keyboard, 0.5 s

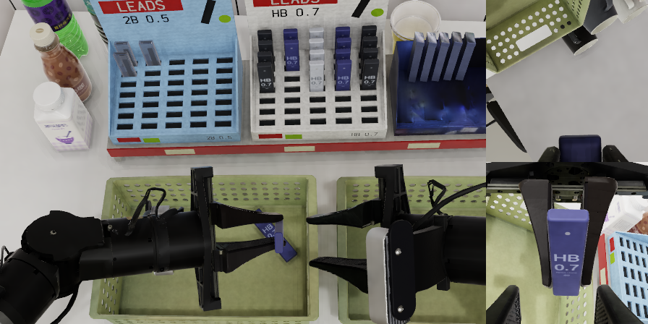R 17 601 216, -86 44 26, -1 -52 86, 34. L -36 643 244, 93 32 20, -1 -51 86, 19. Camera 879, -9 89 45, 99 10 0

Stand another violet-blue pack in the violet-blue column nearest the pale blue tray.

R> a18 f1 j1 L> s1 x7
